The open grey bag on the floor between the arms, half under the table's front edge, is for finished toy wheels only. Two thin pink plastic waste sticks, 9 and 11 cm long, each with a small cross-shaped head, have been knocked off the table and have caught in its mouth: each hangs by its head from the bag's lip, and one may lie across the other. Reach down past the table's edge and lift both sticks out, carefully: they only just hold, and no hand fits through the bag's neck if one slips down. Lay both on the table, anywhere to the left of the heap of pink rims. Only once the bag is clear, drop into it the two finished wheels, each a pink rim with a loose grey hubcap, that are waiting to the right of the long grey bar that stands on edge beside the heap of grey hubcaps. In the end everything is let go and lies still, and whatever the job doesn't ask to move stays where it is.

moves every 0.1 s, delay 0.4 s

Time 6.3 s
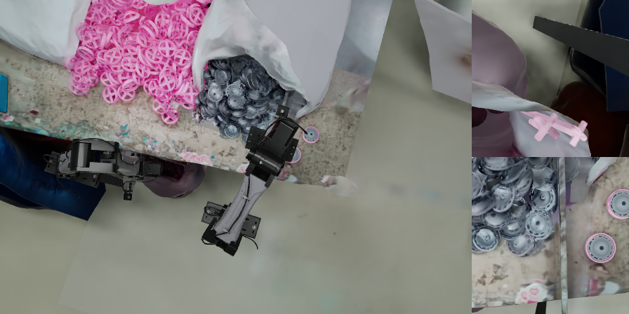C581 R531764309515589544595499470092 L393874294465594499406465507028

hold
hold
L497502500
L496505500
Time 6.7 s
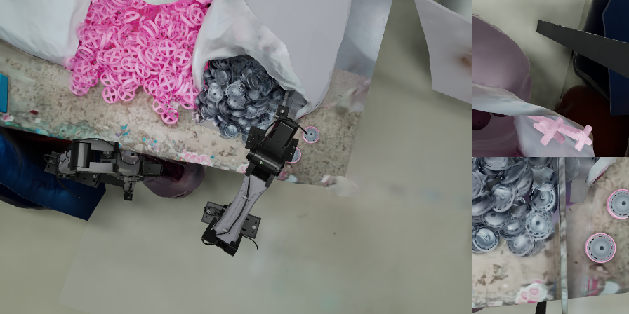C581 R531764309515589544595499470092 L394874294466594498406466507028

L495509500
L495512499
L496514499
L498514499
L500512499
L501510499
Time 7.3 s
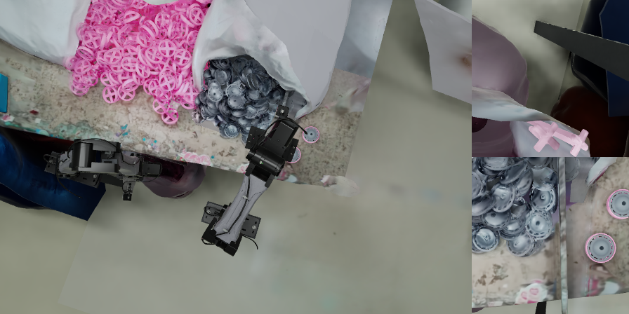C581 R531764309515589544595499470092 L392876294465594498407465507028

L501506499
L501504499
L501502499
hold
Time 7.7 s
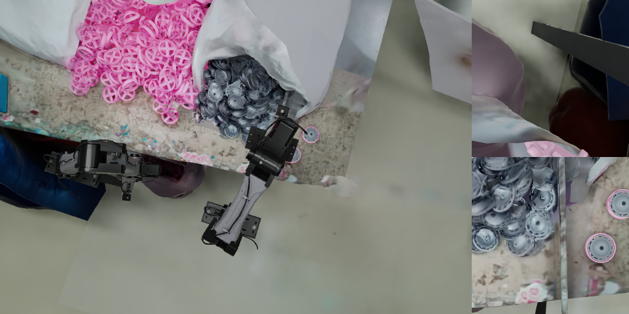C581 R531764309515589544595499470092 L391879294465593498407465507028

L501501499501499500473
L500501499501499501473
L500501500501499501486
L501501500500499500486
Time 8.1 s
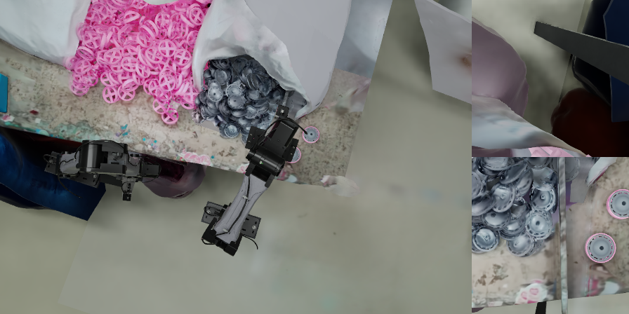C581 R531764309515589544595499470092 L391880294466594498406466507028

L501500500500500500486
hold
hold
hold
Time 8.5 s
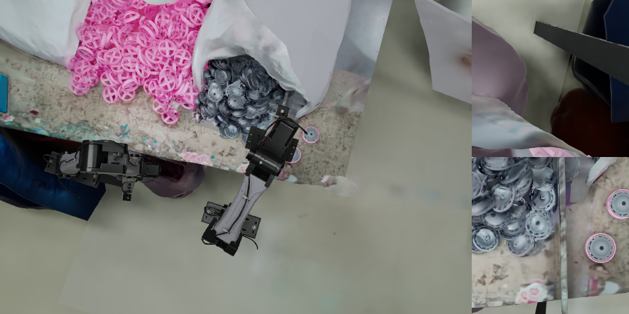C581 R531764309515589544595499470092 L391880294466594498406466507015

hold
L502498500
L502496500
L504491500
L506485500
L509474498
L511463496
L514448494
L513438491499500498490
L508425491499500497490
L503417491498500497490
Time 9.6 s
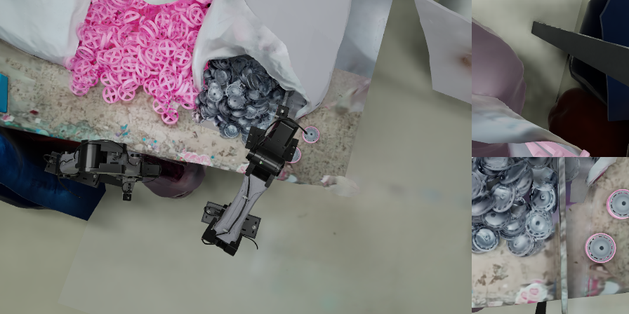C581 R531764309515589544595499470092 L392876294465594498406465506015

L500410493497500496490
L498407494496500496490
L494408502498497495490
L491410509500494494490
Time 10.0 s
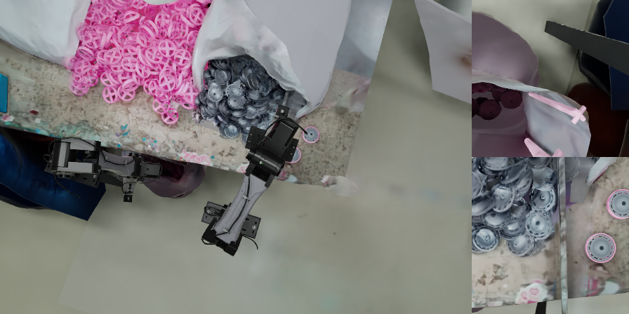C581 R531764309515589544595499470092 L398860292472596497404472507015

L486416524505488493490
L484422537509482491490
L481436553514475492490
L479448565517470494490
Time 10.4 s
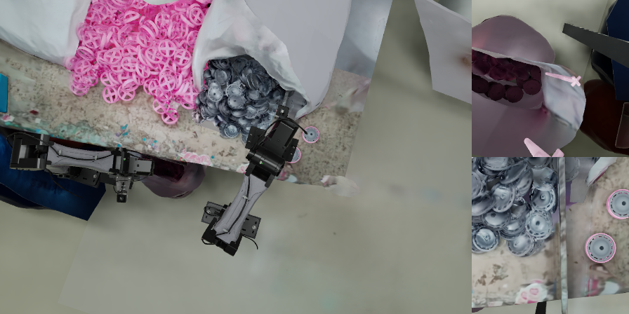C581 R531764309515589544595499470092 L403834290483598495402483506015

L474466574518465498490
L472479578518462501490
L464488578517460504490
L459492577516459505490
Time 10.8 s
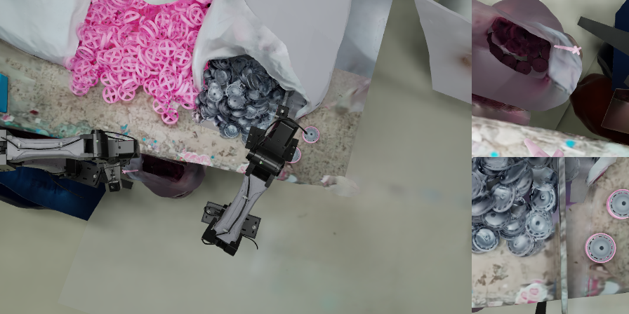C581 R531764309515589544595499470092 L401812301495600497401494485015

L450495573515458507490
L443496569514458508490
L434495562514459509490
L428495558514459510490
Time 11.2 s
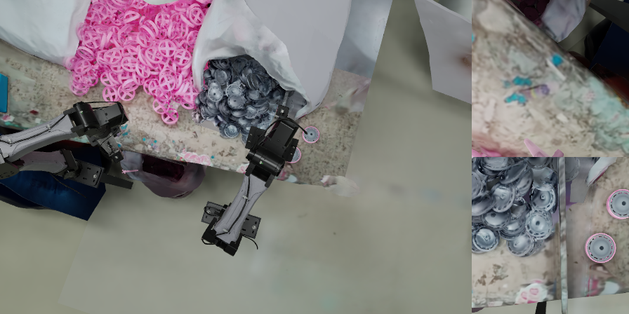C581 R531764309515589544595499470092 L390807326490599506422496438015

L420496549513461512490
L415497542512462513490
L412501532510470516490
L411505526508477518490
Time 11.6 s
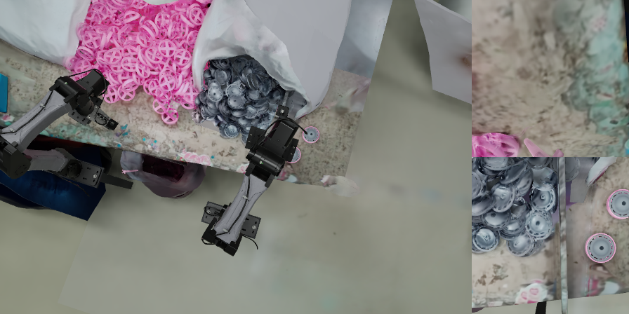C581 R531764309515589544595499470092 L372809341478598502456492411015

L414513522506490521490
L415521518502499523490
L426526514500505521490
L434527515500507520490
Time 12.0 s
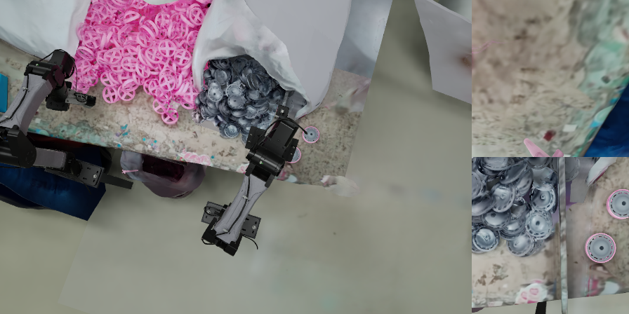C581 R531764309515589544595499470092 L343812351467594491503492400015

L451523516502508516490
L464520515503507513490
L476514514504506511490
L482510511504505509490
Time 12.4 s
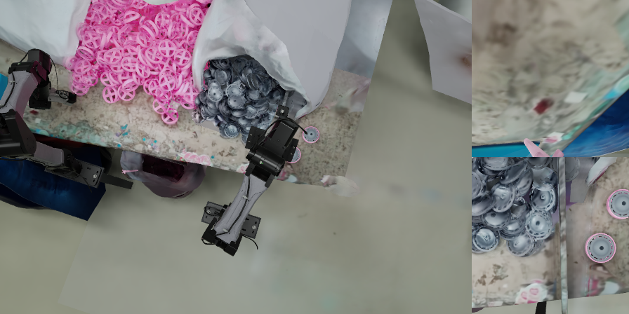C581 R531764309515589544595499470092 L321822352455588485511489401015

L485504509504504508490
L488503506503503506490
L490502504502502505521
L492501502501502504521
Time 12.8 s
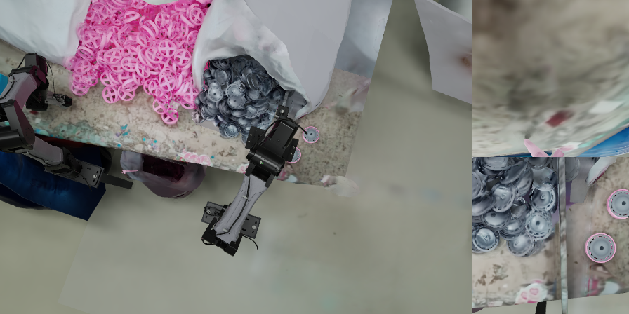C581 R531764309515589544595499470092 L315829353449585487507489401015

L492500501501501504517
L492497501502501504500
L492497502502501504500
L492497501502501504500
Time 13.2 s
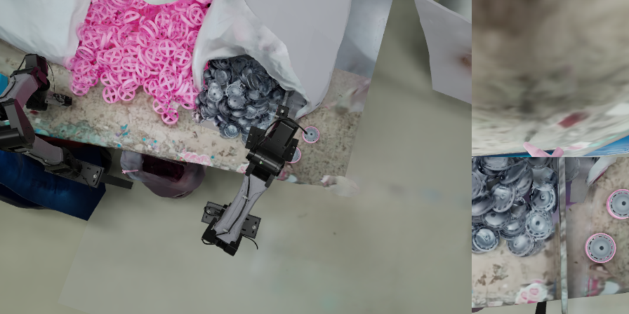C581 R531764309515589544595499470092 L314831355447584489506491401026

L493496501501501504500
L494495501501501504500
L496494502501501503500
L497495501
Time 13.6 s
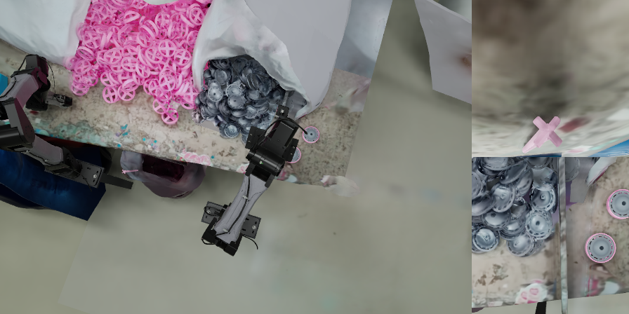C581 R531764309515589544595499470092 L313832355447584489506491401035

L498496500
L499497500
L500497500
L500497501
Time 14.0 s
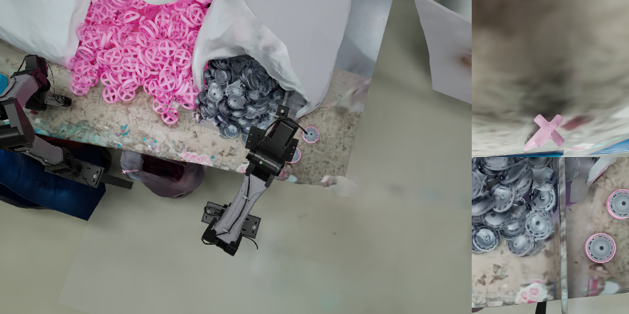C581 R531764309515589544595499470092 L312831355445583490505491401035

L500498501
hold
hold
hold
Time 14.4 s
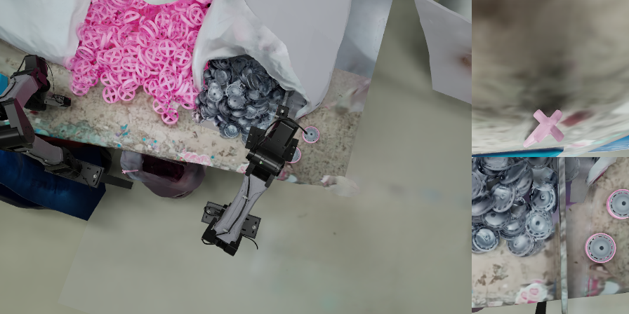C581 R531764309515589544595499470092 L312831355444582490505491400035

L501496500
L502491500
L510481500501500498500
L517473499500500497500
L535467497502501491500
L552466495503501486500
L573473487503504479500
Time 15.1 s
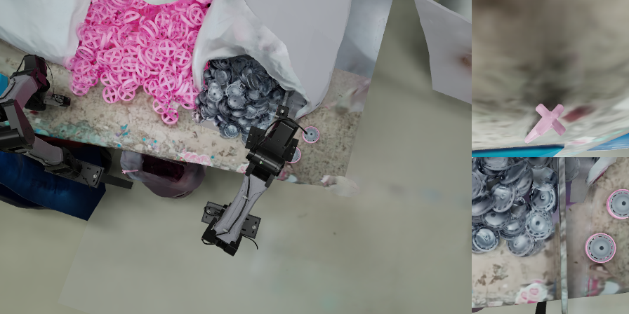C581 R531764309515589544595499470092 L312829355444582491505492400035

L586480482502505474500
L594488478498514474500
L597492477496520475500
L597496473493531479500
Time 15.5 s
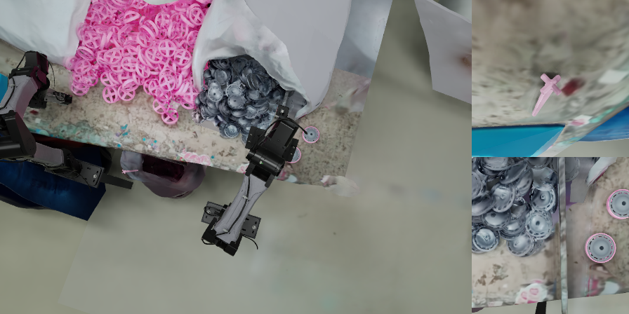C581 R531764309515589544595499470092 L323818356448586499500498400035

L594499468491538483500
L588501457489543486500
L581504448487546489500
L569505437485548491495
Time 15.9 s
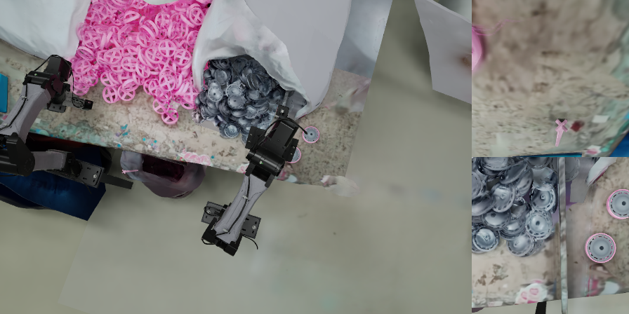C581 R531764309515589544595499470092 L348814352465593510478502402035

L560506430484549493495
L547505423483549496495
L539505419483550497500
L527513418482547503500
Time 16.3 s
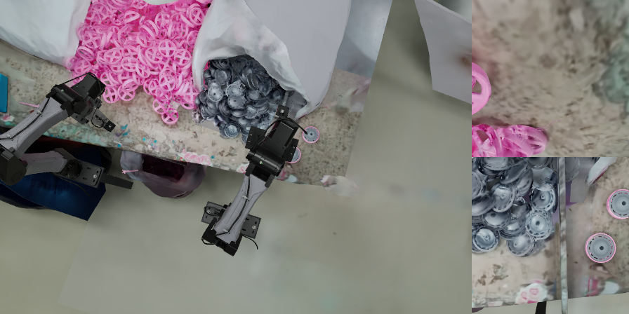C581 R531764309515589544595499470092 L376813343483597519434504425034

L518521420482544508500
L510538427484536517500
L506553434486531524500
L502567447490522525500
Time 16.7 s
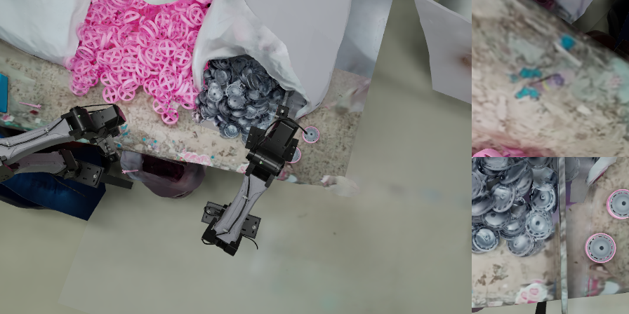C581 R531764309515589544595499470092 L395814320499599515403502477029

L501573458493516522500
L498575473494509513500
L497577483494504507500
L494576492494501502500
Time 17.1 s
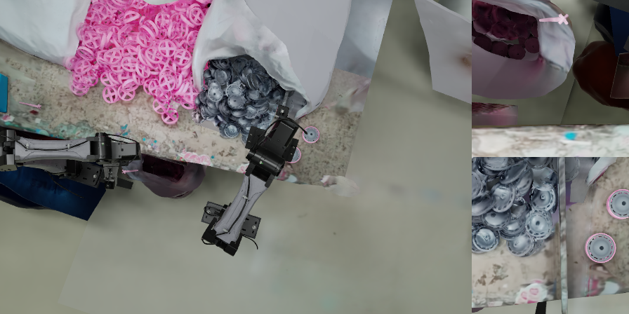C581 R531764309515589544595499470092 L398828300481598509403479516029

L495575495493500498500
L492567497493500494500
L489558500492500491500
L488543500491500489500
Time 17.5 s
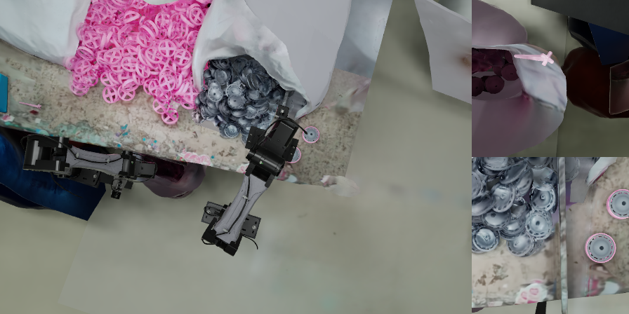C581 R531764309515589544595499470092 L396848297469594511409467524029

L489534499491500488500
L493524496492501490500
L496518494492501492500
L499512492492501496500
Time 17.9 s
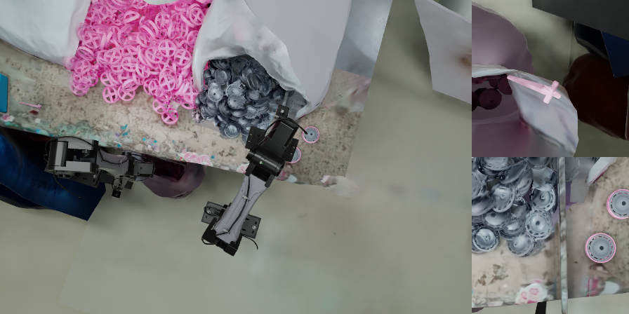C581 R531764309515589544595499470092 L390866299471595510408470525029

L498509491493500499500
L495507489493500501500
L492506489493500503500
L489506489493500504500
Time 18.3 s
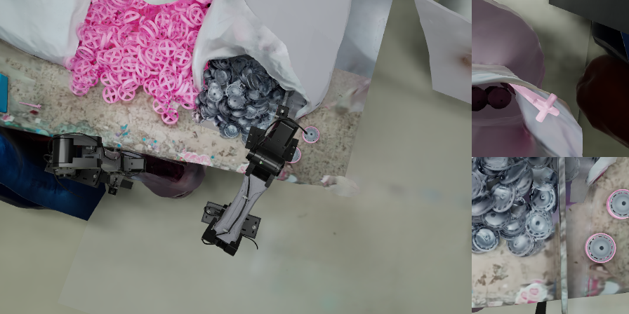C581 R531764309515589544595499470092 L388873301483598508405482526029

L488505489493500505500
L489504490495500504500
L493502493496500503500
L496501496
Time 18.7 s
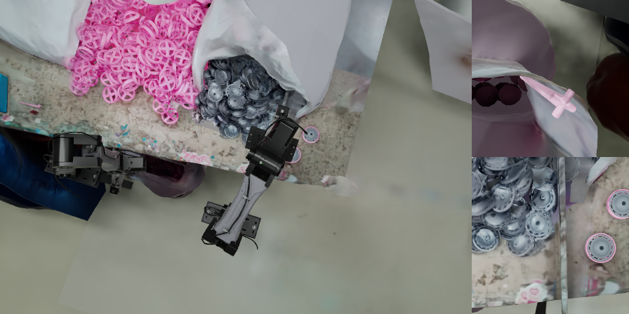C581 R531764309515589544595499470092 L390873301486599507405485527029

L498501498
hold
hold
hold
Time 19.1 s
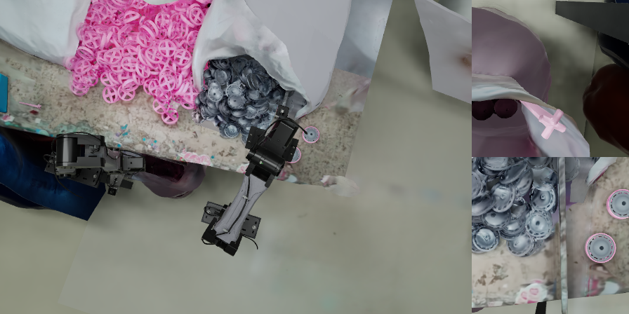C581 R531764309515589544595499470092 L387874299483598502405483527029

hold
L500502501
L499504501
L499507501
L501510501502501498500
L502512501502501498500
L503512502502500497500
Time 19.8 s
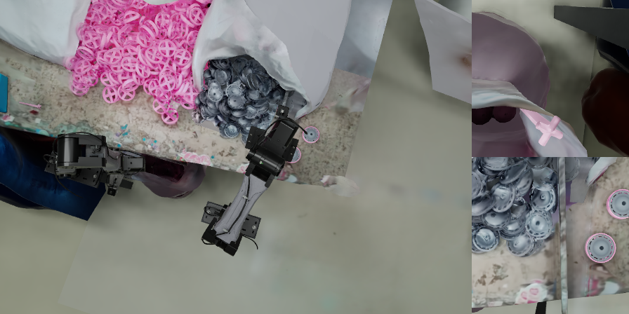C581 R531764309515589544595499470092 L386875299482598501406482527029

L503511502502500497500
L504511503502500497500
L504509503502500497500
L503507503502500497500
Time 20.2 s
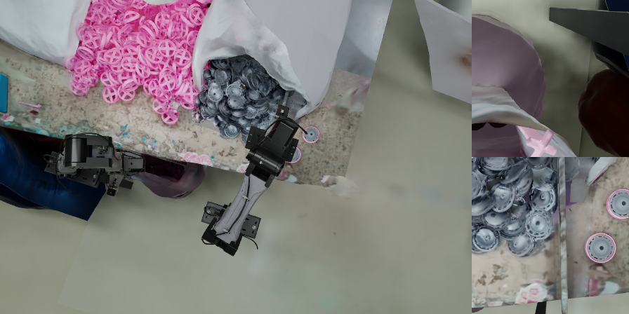C581 R531764309515589544595499470092 L385878298480598501406480528029

L504504503502500497500
L505502503502500497500
L504501503
L503501503
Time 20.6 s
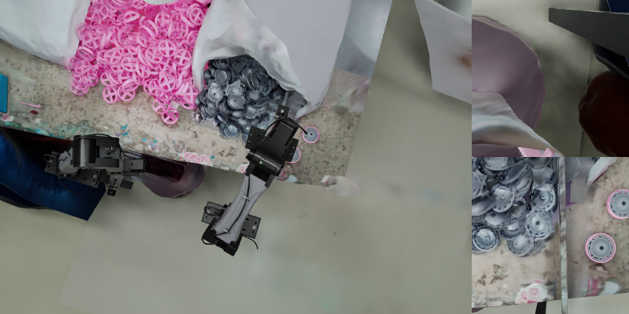C581 R531764309515589544595499470092 L384881298480598501406480528029

L503501503502500499472
L502501503502500499472
L501500502502500499486
L500500502502500500486
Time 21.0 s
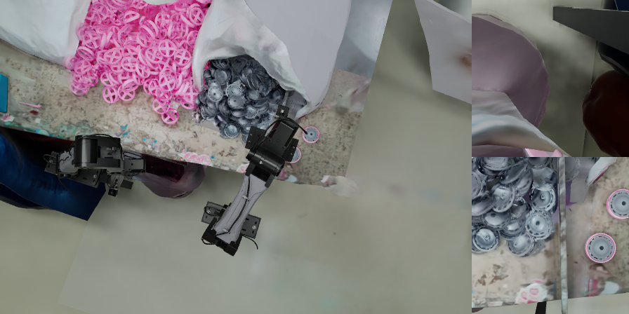C581 R531764309515589544595499470092 L386881299482598501406482528029

L501500502502500500486
L501500502
hold
hold
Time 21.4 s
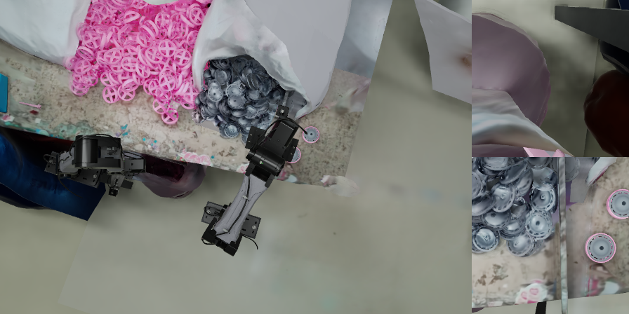C581 R531764309515589544595499470092 L386882299482598502405483528015

hold
hold
hold
hold
L500498499
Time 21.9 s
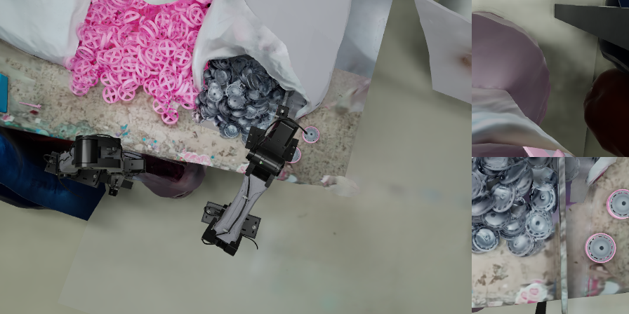C581 R531764309515589544595499470092 L386882299482598502406482528015

L500496499
L502491499
L503485499
L509477496500500502490
L514471494500500504490
L519464491501500508490
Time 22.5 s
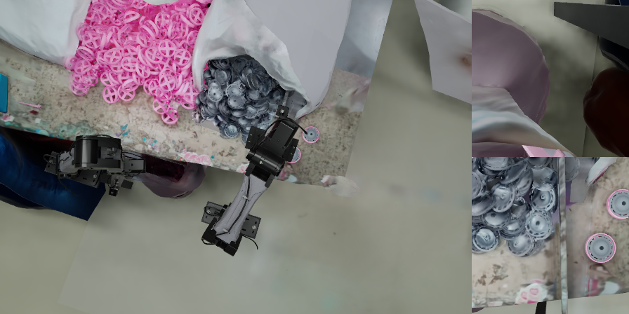C581 R531764309515589544595499470092 L386882299482598503406482528015

L521459490502499511490
L514445490502498513490
L505434490503498514490
L494418492502498513490
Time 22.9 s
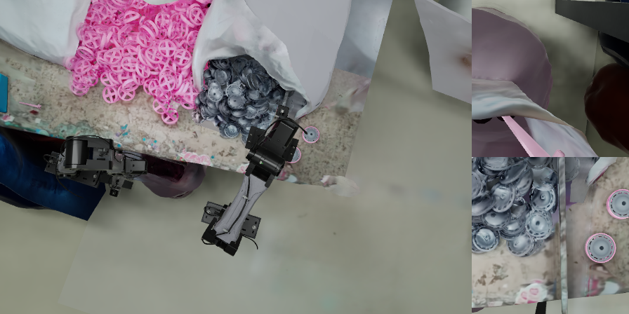C581 R531764309515589544595499470092 L390877298482598504406482528015

L488408492501498511490
L483403494501498510490
L481401494500498509490
L480405501500496505490
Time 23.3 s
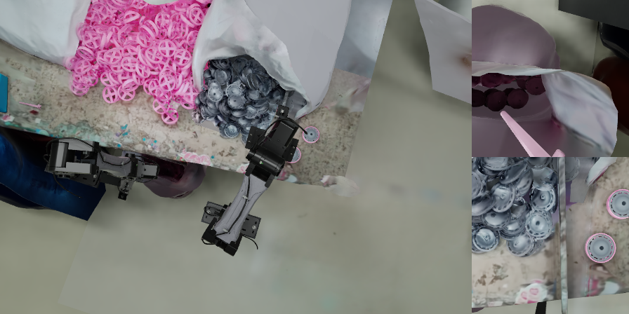C581 R531764309515589544595499470092 L400863295478597507407477528015

L480409508500493500490
L479416523500488490490
L480423535501483481490
L480437548504477477490
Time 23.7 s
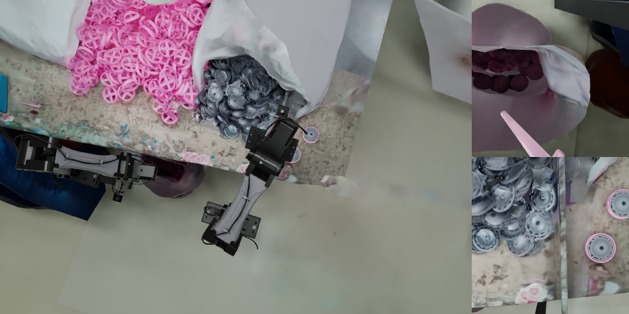C581 R531764309515589544595499470092 L403836293479597507406477527015

L483448552505474475490
L485468557506469479490
L486481560506466482490
L483492562507464484490
